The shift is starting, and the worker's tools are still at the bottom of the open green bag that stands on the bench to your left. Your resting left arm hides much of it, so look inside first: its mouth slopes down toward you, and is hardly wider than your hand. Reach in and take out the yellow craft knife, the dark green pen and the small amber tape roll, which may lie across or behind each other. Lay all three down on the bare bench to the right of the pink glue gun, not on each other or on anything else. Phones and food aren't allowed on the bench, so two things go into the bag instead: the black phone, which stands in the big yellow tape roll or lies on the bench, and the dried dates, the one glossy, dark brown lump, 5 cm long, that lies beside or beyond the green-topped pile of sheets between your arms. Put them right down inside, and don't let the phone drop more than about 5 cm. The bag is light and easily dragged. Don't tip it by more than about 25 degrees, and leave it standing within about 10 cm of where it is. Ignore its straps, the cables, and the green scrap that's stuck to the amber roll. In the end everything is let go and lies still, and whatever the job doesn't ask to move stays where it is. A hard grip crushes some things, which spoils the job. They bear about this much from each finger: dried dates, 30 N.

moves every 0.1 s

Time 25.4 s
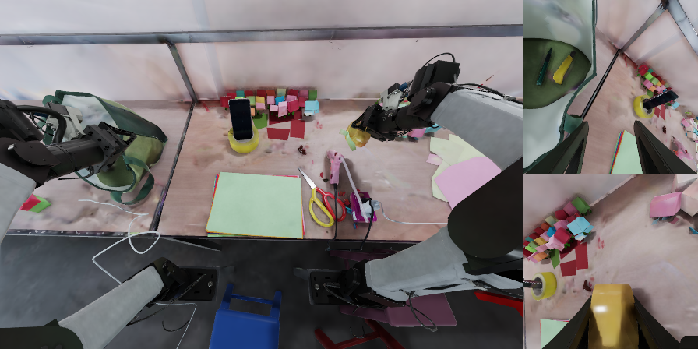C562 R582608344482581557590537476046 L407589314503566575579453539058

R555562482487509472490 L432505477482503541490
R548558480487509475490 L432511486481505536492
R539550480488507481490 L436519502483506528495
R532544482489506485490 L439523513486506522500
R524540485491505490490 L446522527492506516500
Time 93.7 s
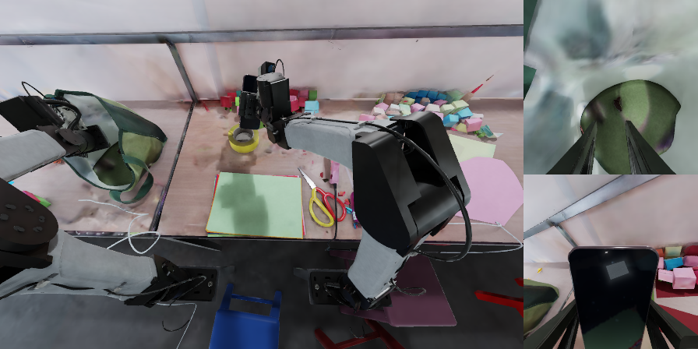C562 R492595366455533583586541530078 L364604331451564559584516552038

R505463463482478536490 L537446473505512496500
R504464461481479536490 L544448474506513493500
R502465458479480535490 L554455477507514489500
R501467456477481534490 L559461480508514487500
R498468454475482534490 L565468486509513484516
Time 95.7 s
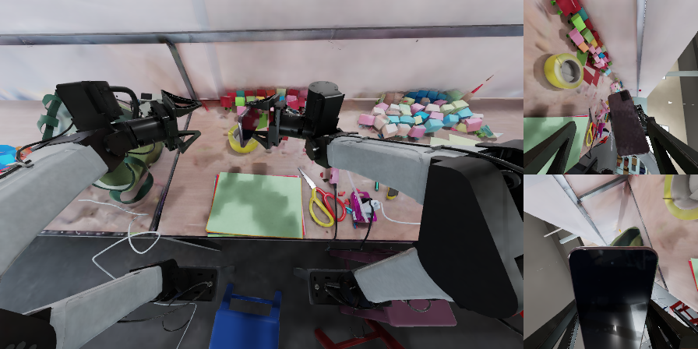C562 R489586331406509533495592461078 L460580328574531560527405517092

R496486486502497502490 L558485476479522466500
R496486486502497502490 L554486474478522469500
R496486486502497502490 L544489475480520475500
R496486486502497502490 L536491476480518481500
R496486486502497502490 L523495479485513488500
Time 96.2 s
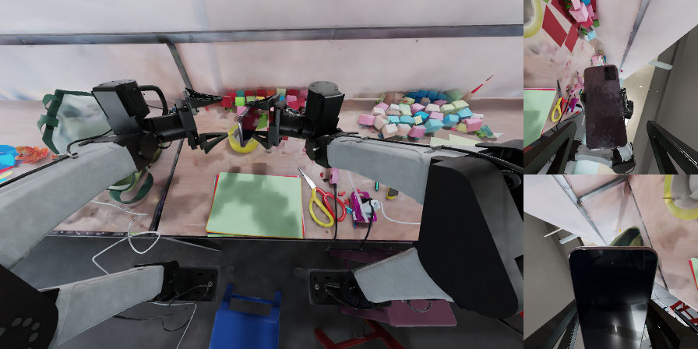C562 R489586331406509533495592461078 L476577324591515538501406535092

R496486486502497502490 L515495483492509493500
R496486486502497502490 L509493486498506496500
R496488488502498501490 L508495488500505497500
R498493492 L508495488501505498500
R499499497 L508497488500505499500
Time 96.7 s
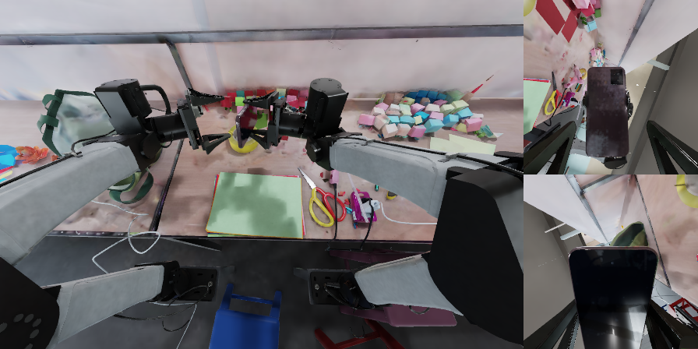C562 R488581328405506531494593463078 L477575324593513535498408539092

R500503499 L508498488501505499500
R500504499 L508497489502505499500
R500504499 L507496489502505499500
R500504499 L507496489502505499500
R500503500 L508496489502504499500
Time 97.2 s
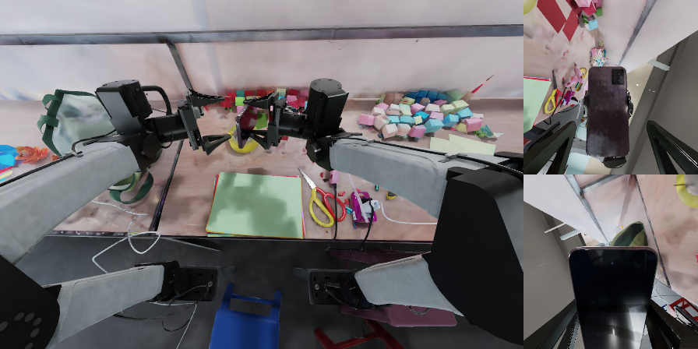C562 R488582328405507531494593463078 L477576323593513535498409540092

R500503500 L507496489502504499500
R500502500 L507496489502504499500
R500502500 L507497489502504499500
R500502500 L507497489502504499500
R500502500 L507498488502504500500
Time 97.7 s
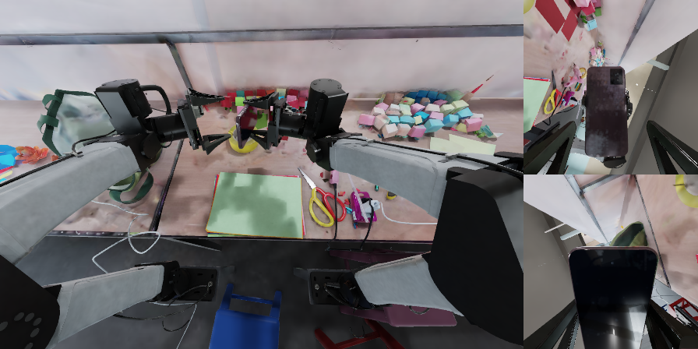C562 R488582328405507531494593463078 L477575323593513535497408540092

R500502500 L507498488501504500500
R500502500 L507498489502504500500
L507496489503504500500
L507496489503504500500
L507495489504504500500
L507495489504504500500
L507496489504504500500
L507496489503504500500
L507496489503504500500
L513495487504506500500
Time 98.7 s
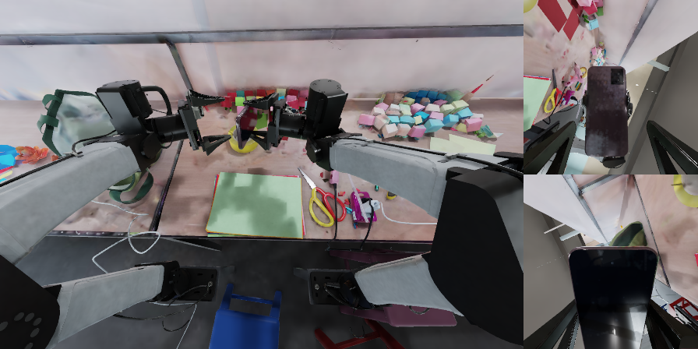C562 R488582328405507531495593462078 L478576323593513534497409542092

L519495484504508500500
L524495481504510500500
L525496480504510500500
L520496482503509499500
L517496483503508499500
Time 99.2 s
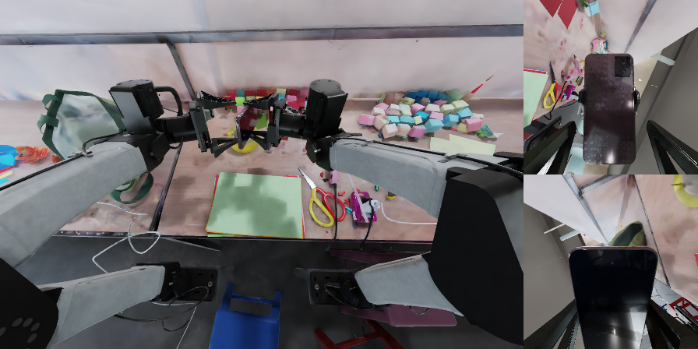C562 R488582328405507531495593462078 L484576320595513527501409541092

L516496484503507499500
L516496483503507499500
L515497483502507499500
L511498485501506499500
L511497485502506500500
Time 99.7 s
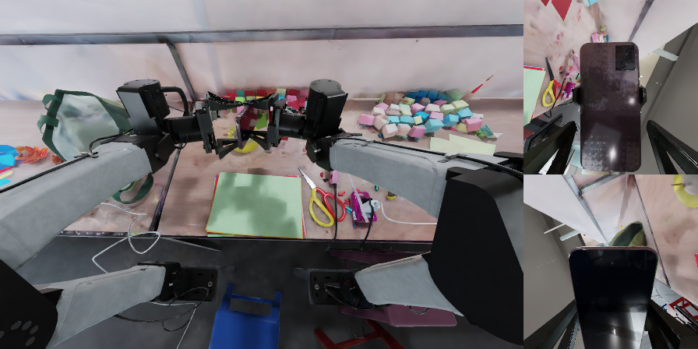C562 R488582328405507531495593462078 L488576319596513524502409540092

L512497485502506500500
L513496485503506499500
L510495487504506499460
L507496488502505499460
L506496488502504499460
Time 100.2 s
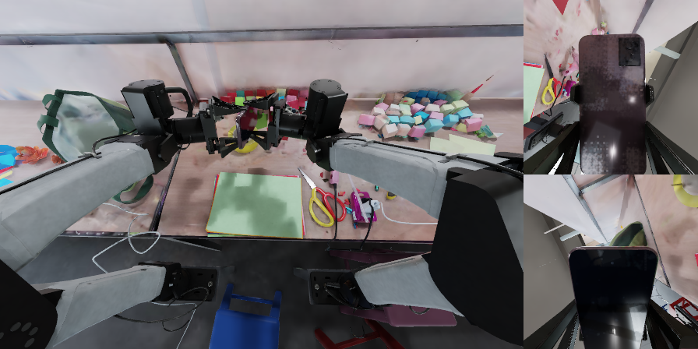C562 R488582328405507531495592462078 L490576318597513521503408540078

L506496488502504499460
L506496488502504499460
L506496488502504499490
L506496488502504499490
L506496488502504499490
L506496488502504499490
L505496489502504500490
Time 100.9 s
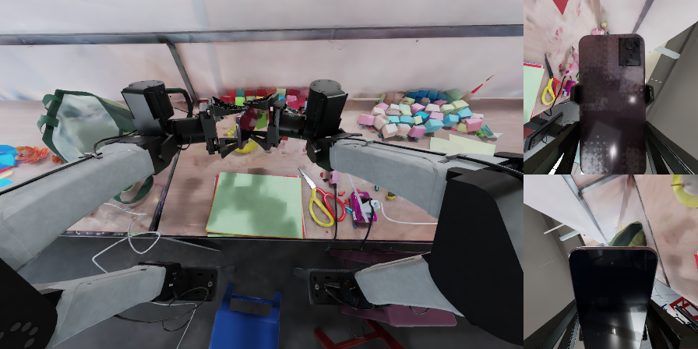C562 R488582328405507531495592462078 L490576317597512521503409540078

L505496489502504500490
L505495490502504500490
L505496490503504499490
L505495490503504499490
L505496490502504500490
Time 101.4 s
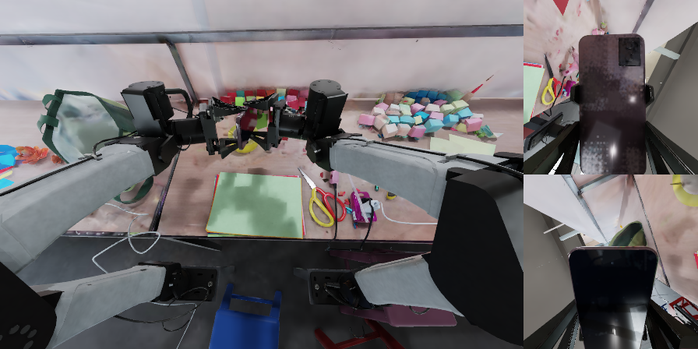C562 R488582328405507531495592462078 L490576317597513522503409540078

L505496490502504500490
L505495490502504500490
L505495491503505499490
L505495491503505499490
L505496491502505499490
L505496491502505499490
L505496491502505499490
L505496491502505500490
L505496491502505499490
R500499501501500500516 L505495491503505499490
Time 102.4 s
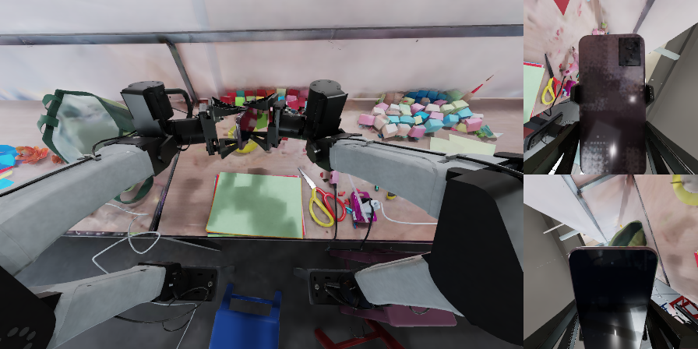C562 R488582327405507530495592462078 L490576317597513522503409541078

R500499501501500500516 L505496491503505499490
R500499501501500500513 L505496491502504499490
L500494497503501500490
L498494499503500500490
L498493500504500500490
R508500498 L498493500503500500490
R516499496 L498493499503500500490
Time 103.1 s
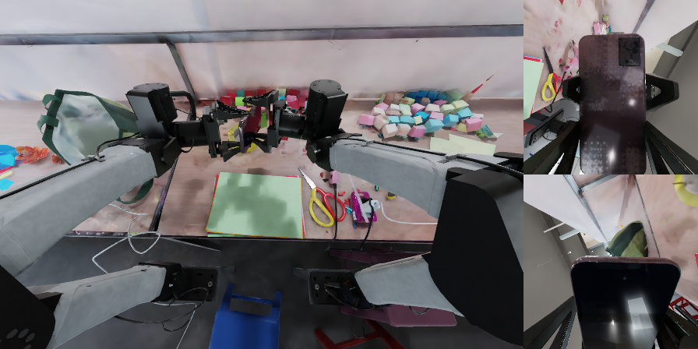C562 R488582327405507530495593463092 L492577315598512518504409541078

R528498491502500496500 L489495499506497503490
R540497488504502492500 L480497500509493506490
R549493487510503487500 L465499502515488512490
R551490487516502483500 L451502506520483517490
R551491486519500477500 L440501508527480524490
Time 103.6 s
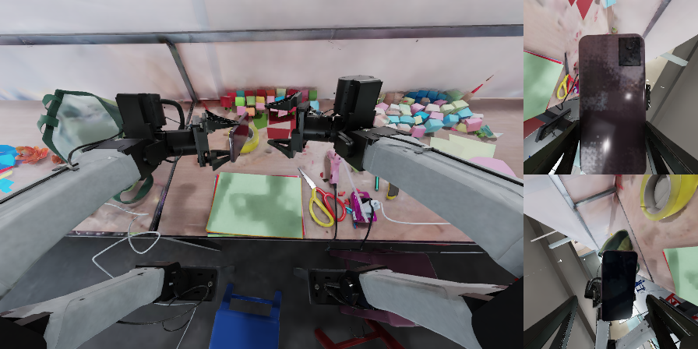C562 R505582322409524534509591459092 L483582311594523526510411544078

R551490488523498472500 L436496507533481529490
R555488489526497468500 L431494507533483534490
R558487492527497464500 L427494507531485538490
R562490492525496460500 L423493507529488542490
R565493493522495457500 L420490506527490544490
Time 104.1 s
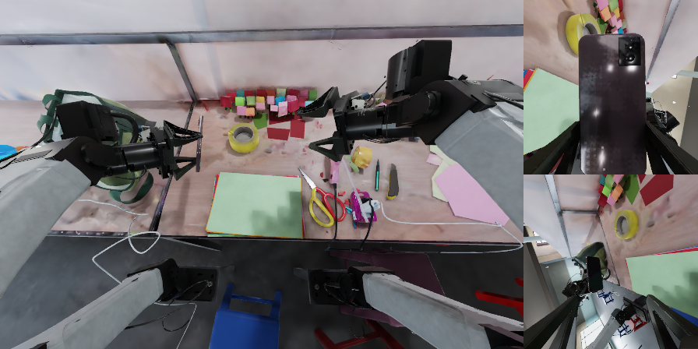C562 R527578314425554539547584473092 L457587309571548551536412532078

R568495492518495455500 L420488503523492545490
R570496491515495454500 L420488500519494545490
R572496490511495453500 L422488498514496543490
R574496488507495453500 L424488497511497541490
R574496487504496454500 L427489496508498538490
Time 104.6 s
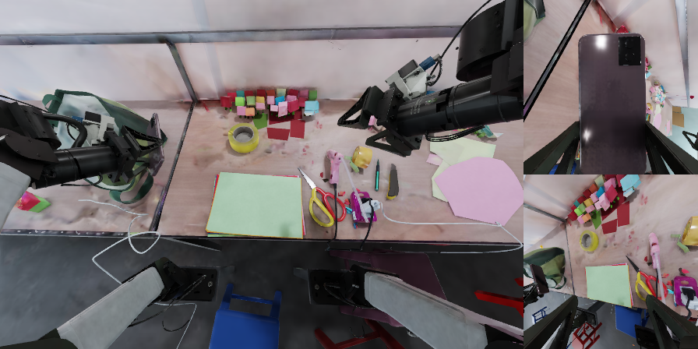C562 R554572308462581545587548487092 L429588307539566564569433527078

R573497486501497455500 L430492494504498534490
R564497486499498461500 L431492492501498531490
R556497486498499466500 L432491492500499530490
R538500489497500478500 L429490492499499530490
R523501492497500488500 L428490491497500530490
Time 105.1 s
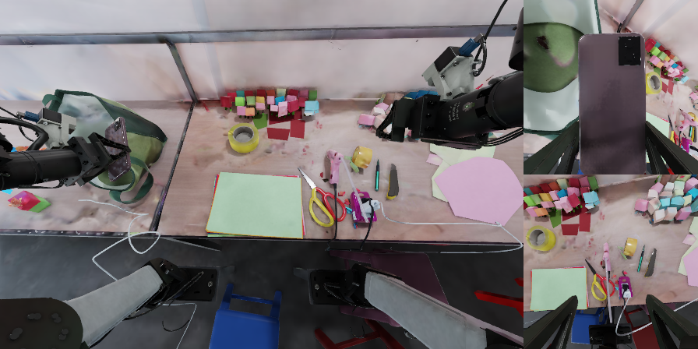C562 R573569304498588547599508491092 L405589304514576563586459531078

R512503495497501495500 L428493494493501530490
R507503496497501498500 L428495498490502530490
R505503497497502499500 L434499504488503528490
R504503497498502500500 L437502509488504526490
R503504497498502501500 L447505515489505523490
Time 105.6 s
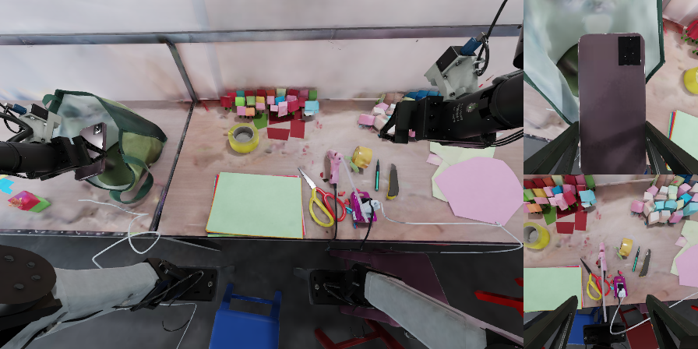C562 R575569304500589546600504492092 L384594306494586551595489529078

R503504497498502501500 L455507519490506519490
R503504497498502501500 L467506518493506514490
R503504497498502501500 L474502518496505511490
R503504497498502501500 L480494511499503509490
R503504497498503501500 L482487507501501508490
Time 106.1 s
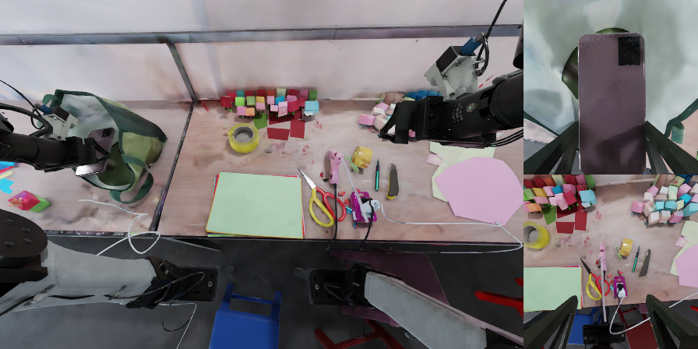C562 R575569304501589546600504492092 L377602311491590543598499522078

R502504497498503502500 L484484504502500507490
R502504498498502502500 L484484504502499507490
R502504498498502502500 L485485504502499506490
R502504498498502502500 L486486504502499506490
R502504498498502501500 L486486504502499506490
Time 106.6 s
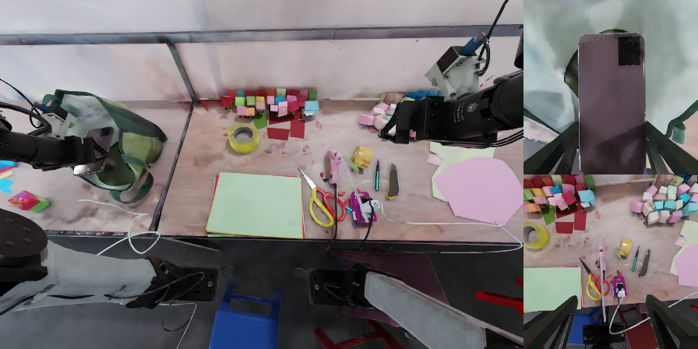C562 R575569304501589546600503491092 L376601312490590543598501522078

R501504498498502501500 L486486503502499506490
R501504498 L486486503502499506490
R500504499 L486486503502499506490
R500504499 L487486504502499505490
R500504499 L487486504502499505490
R500504499 L489488503502499504490
R500504499 L490492501501499504490
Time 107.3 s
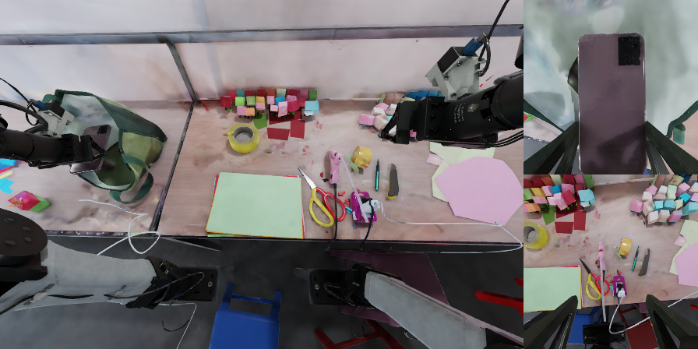C562 R575569304501589546600503491092 L375599312488589544598502521078

R500504499 L491492501501499504490
R501503499 L491492501501499503490
R501503499 L491492501502499503490
R501503500 L491492501502499503490
R501503500 L491492501502499503490
R501503500 L491492501501499503490
R501503500 L492492501501499503490
R501503500 L491492501502499503490
R501503500 L491492501502499503490
R501503500 L492493501501499503490
R500503500 L492493501501499503490
R500503500 L492493501501499503490
R500503500 L492492501501499503490
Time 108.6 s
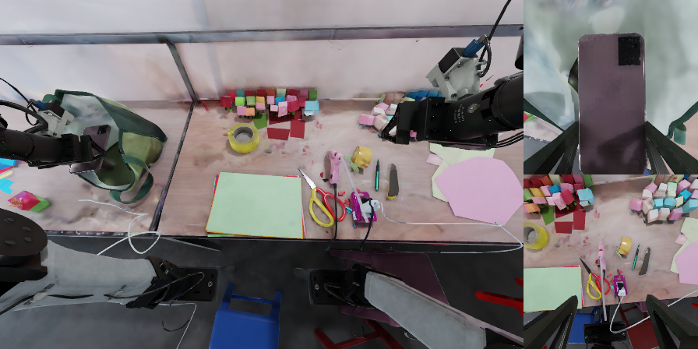C562 R575569303501589545599504490092 L375599312488589543598503522078

R500503500 L493499506
R500503500 L494505512500501502490
R500503500 L497514518499502500490
R500502500 L498521522497502499490
L496521524498502500490
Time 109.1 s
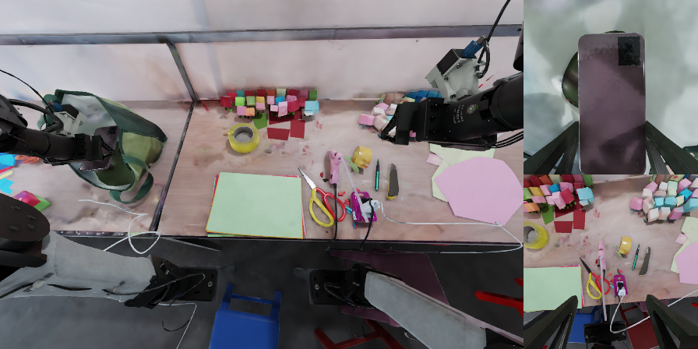C562 R575569303501589545599504490092 L375606318490590542598502518078

L493519524498501500490
L491518522498500500490
L490518522
L490520519498499501490
L490522517497499501490
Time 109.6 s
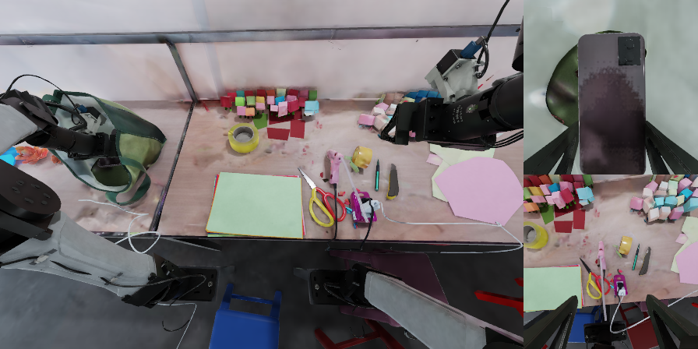C562 R575570303501589545599504490092 L375616327494592539599501513078

L491523515497499501490
L491523514497499501490
L494520513498499501490
L494519514498499501490
L495517513
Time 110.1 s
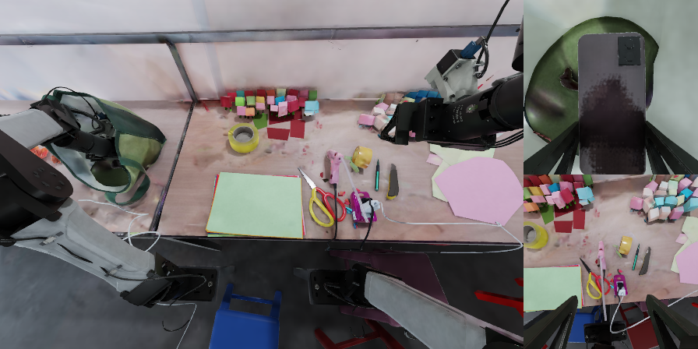C562 R575570303501589545599504490092 L374627332495594534599501511078

L494517513499499501490
L493515511
L492512511499499502490
L493506508
L493504508
